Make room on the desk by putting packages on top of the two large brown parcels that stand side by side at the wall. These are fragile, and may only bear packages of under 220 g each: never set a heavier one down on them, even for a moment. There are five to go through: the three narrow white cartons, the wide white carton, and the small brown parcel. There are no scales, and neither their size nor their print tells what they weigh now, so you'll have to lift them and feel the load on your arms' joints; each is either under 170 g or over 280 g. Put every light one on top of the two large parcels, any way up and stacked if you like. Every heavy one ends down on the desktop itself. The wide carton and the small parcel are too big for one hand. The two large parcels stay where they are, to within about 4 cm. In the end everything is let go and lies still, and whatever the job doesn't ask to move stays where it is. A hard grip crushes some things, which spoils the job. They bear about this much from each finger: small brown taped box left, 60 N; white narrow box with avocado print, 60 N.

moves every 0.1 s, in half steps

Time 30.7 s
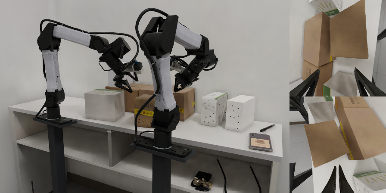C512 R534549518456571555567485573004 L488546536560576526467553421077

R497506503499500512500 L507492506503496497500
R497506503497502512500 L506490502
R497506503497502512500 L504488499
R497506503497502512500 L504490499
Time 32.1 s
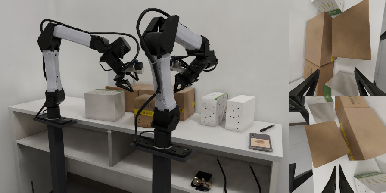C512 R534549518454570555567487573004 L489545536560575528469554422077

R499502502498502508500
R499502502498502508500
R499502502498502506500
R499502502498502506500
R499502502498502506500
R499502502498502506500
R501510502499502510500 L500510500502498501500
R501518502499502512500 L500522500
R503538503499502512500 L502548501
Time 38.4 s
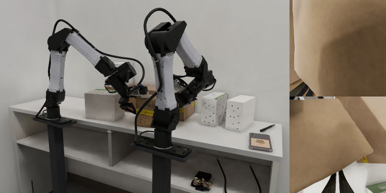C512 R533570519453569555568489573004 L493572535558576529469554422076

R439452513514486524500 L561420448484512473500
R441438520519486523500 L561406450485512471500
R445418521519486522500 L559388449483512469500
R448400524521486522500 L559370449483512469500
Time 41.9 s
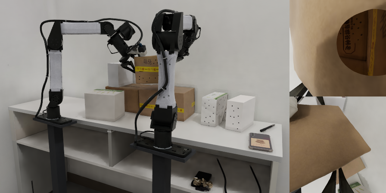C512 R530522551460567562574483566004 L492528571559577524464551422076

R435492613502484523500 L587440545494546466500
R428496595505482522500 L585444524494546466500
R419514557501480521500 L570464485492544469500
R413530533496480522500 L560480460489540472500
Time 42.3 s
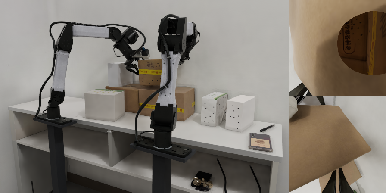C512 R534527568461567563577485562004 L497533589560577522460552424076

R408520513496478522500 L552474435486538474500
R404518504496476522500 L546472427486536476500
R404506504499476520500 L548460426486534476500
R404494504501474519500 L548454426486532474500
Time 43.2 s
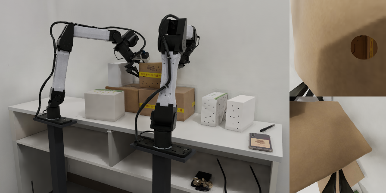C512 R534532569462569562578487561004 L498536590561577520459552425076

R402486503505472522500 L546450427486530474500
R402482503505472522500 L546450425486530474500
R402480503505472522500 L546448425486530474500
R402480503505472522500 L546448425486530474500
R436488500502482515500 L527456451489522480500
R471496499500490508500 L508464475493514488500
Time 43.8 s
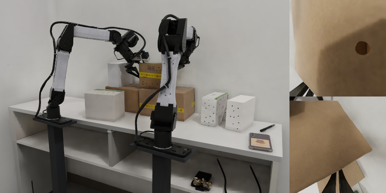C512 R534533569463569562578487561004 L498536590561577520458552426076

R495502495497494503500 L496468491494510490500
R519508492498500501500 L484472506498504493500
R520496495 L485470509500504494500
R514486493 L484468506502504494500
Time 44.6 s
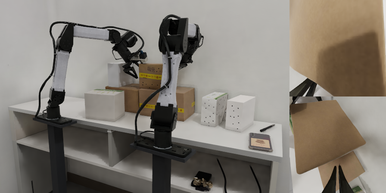C512 R537531565462570561580491559004 L494536589558580515455546424076

R548500449508560502500 L480370482508502484500
R572532424505582505500 L476370471509502482500
R598552391499600512540 L467386452508502484500
R615556377498608516540 L460402438507502487500
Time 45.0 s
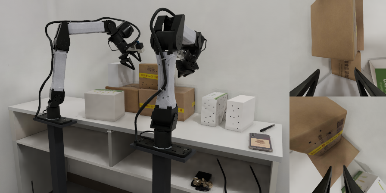C512 R548538553487565574596491525033 L490524585560579515456548424076

R625548367500612516540 L456414424507500489516
R628542366502612515540 L452422423507498489516
R613530376503606513537 L450432431507496489508
R599520387503600511518 L448448439504494493500
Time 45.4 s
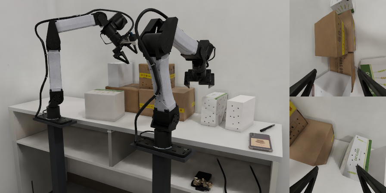C512 R566548532522566572596498472089 L484514572563576515456552427091

R574510420505578505505 L457466458503494497500
R558506445506562502500 L468476473502494499500
R537506470504540499500 L478482488502494499500
R525508484502528499500 L483486494502494499500
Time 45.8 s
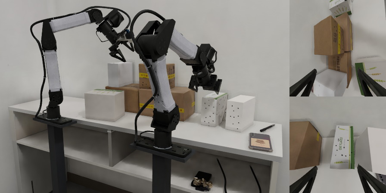C512 R573552525537566565586502449091 L481512567563576516456552426091

R519498490501518496500 L486484498503496497500
R515494491501512496500 L486484496
R510492492501510496500 L486484496
R510492494501508496500 L486484496
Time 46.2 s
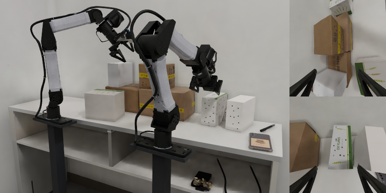C512 R574552525539566564584502446091 L480512567563576516457551426091

R510492494499508496500 L486482496
R510490494499508496500 L486482496
R510490494499508496500 L486482496
R510490494501508496500 L486482496
R510490494501508496500 L486482496
R510490494501508496500 L486480496
R510490494499508496500 L486480496
R510490494499508496500 L488482497
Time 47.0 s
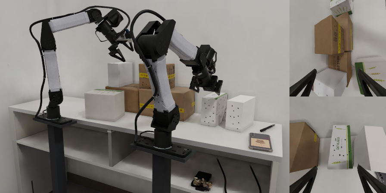C512 R574552525540566564584502445091 L480512567563576517457552426091

R507490496501506496500 L490488497
R507490498501506496500 L492490498
R507490498501506496500 L492490498
R507490498501506496500 L492490498
R505490497 L492490498
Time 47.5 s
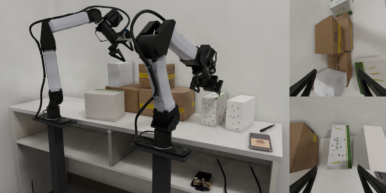C512 R574552524540566563583502445091 L480511567563576517458552426091

R505490497 L492490498
R505490497 L492490498
R505490497 L492490498
R505490497 L492490498
R502490499 L492490498
R502490499 L494494498
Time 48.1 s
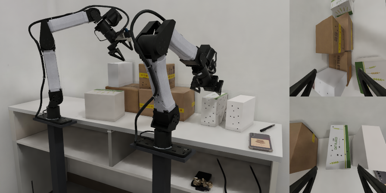C512 R575552524542566562582501443091 L479510567564575518458553426091

R502492499 L499496498
R502492501
R500492500
R500492500
R500492500
R498492499
R498492499
R501502504500498500500
R502512507
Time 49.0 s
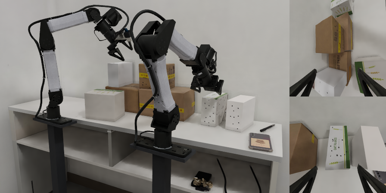C512 R576552524543565562582501443091 L479510567564575518458553426091

R507536514
R511564520497500505500
R511588520492500508500
R511588521494500507500
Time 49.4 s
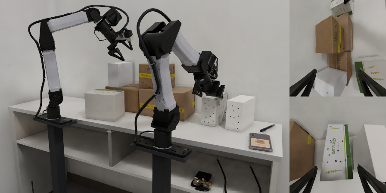C512 R579560528544564563582501442091 L479510567564575518458553426091

R508574519495500505500
R502562515495498505500
R497544512495498503494
R496530509495498503494
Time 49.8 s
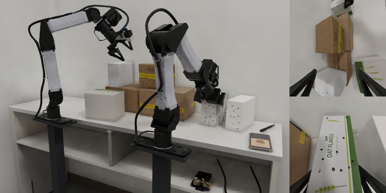C512 R581567529543565562581501442089 L479510567564575518458553426091

R495522505497498503489
R495516505497498503489
R493514502497498503489
R493514502497498503489
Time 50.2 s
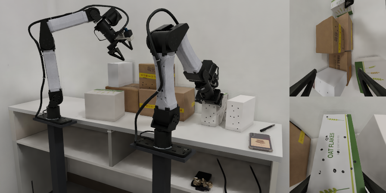C512 R581568530543565562581501442072 L479510567564575518458553426091

R493514502497498503489
R493514502497498503489
R493514502497498503489
R493514502497498503489
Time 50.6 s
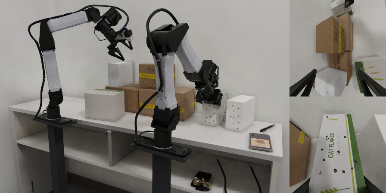C512 R581568530543565562581501442065 L479510567564575518458553426091

R493512502497498503494
R493512502497498503494
R498498501498500501494
R502484499500502500504
R502462501
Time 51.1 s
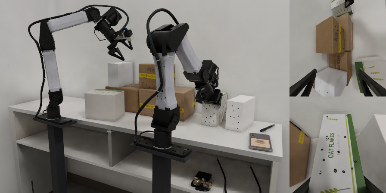C512 R581568530543566562581501442065 L479510567564575518458553426091

R502440501
R504420501
R509404506506500493500
R513402514511500490500
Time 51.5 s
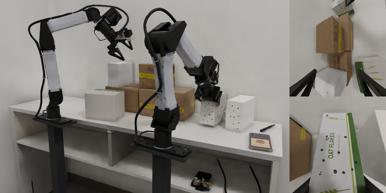C512 R579565528539572557581502442065 L479510567564575518458553426091

R518402517514500485500
R516416517514500485500
R513430514514500487500
R513436512511500488500
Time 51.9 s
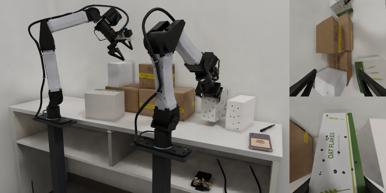C512 R579562528540571558581502442065 L479510567564575518458553426091

R513438512511500488500
R513438512513500489500
R513436514514500487500
R513438514514500487500
R513438514513500489500
R513438512513500489500
R513438514514500487500
R513438514514500487500
R513438512514500487500
R513438514514500487500
R513438512513500489500
R513438512513500489500
R513438514514500487500
R513436514514500487500
R513438512514500487500
R513438514514500487500
R513438512513500489500
R513438512513500489500
R513438514514500487500
R513438514514500487500
R513438514513500489500
R513438512513500489500
R513438514514500487500
R513438514514500487500
R513438512513500489500
R513438512513500489500
R513438514514500487500
R508402519517498484500
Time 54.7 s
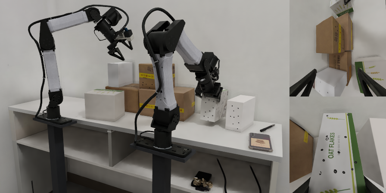C512 R579561528540571558581502442065 L479510567564575518458553426091

R505368522522498479500
R488340524524496479500
R472332520522494481500
R452332517519492484500
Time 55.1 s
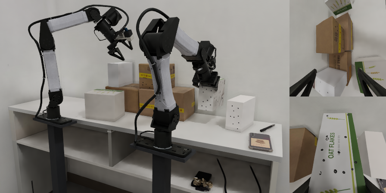C512 R575547530540568561583501445065 L479510567564575518458553426091

R445330515516492486500
R436334525518492488500
R434340532518494488500
R427372549517496490500
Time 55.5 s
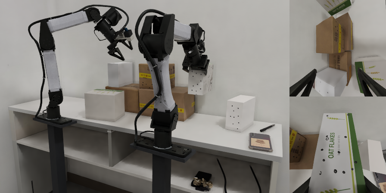C512 R562529535536567565588500452065 L479510567564575518458553426091

R427400559514498493500
R431440573512500495500
R438468579509502496500
R454498567507504496500
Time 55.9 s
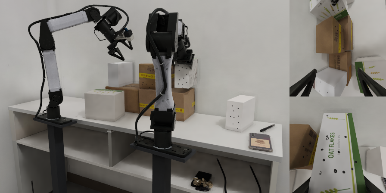C512 R548525546532567567590500457065 L479510567564575518458553426091

R468510552507506496500
R489514526507508498500
R500528506502508499500
R507524498501506498500
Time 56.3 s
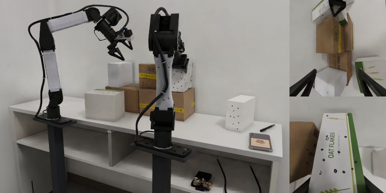C512 R543531552532566568590500457065 L479510567564575518458553426091

R504510499
R506504500
R509508498500504500500
R507506498
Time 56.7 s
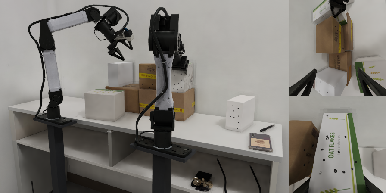C512 R544533553533565568590500456065 L479510567564575518458553426091

R507506496
R507506498
R507506498
R507506496
R507506498
R507506498
R507506498
R507506496
R507506498
R505506497
R505506497
R505506497
R505506497
R505506497
R502506499
R501506498
R501504498
R502504499
R502504499
R501504498
R501504498
R501504498
R501504498
R501504498
R502502499498500499527
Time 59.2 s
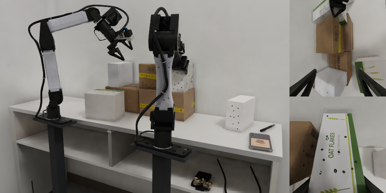C512 R544533553533565568590501455071 L479510567564575518458553426091

R502500499498500499527
R501492496498500499515
R498482493
R493456486
